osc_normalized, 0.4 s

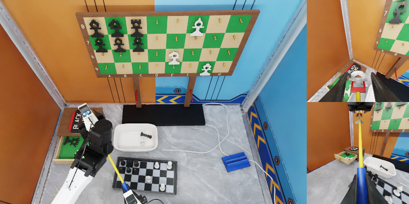R 199 105 223, 85 53 -2, 53 -85 4, 18. L 429 254 417, 83 53 -19, 54 -84 0, 54. Camera 4 -18 1129, 57 1 -82, 1 -100 -1

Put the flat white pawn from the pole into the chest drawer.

[0.000, 0.000, 0.000, 0.000, 0.000, 0.000, 1.00, 0.015, 0.021, -0.014, 0.012, -0.002, 0.013, -0.13]
